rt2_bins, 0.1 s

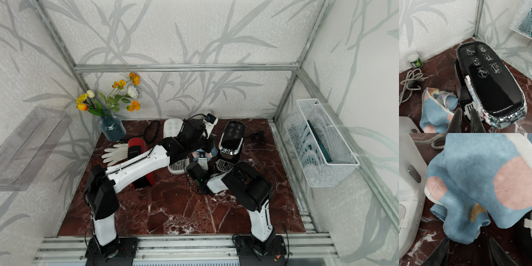R 367 -77 26, 79 -2 -61, -1 -100 2, 45. L 379 -120 276, 64 -60 -49, -66 -75 6, 12. Camera -120 -58 903, 64 0 -77, -1 -100 -1

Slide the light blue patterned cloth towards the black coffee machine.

0 124 124 130 131 127 124 137 131 116 128 128 126 122 255
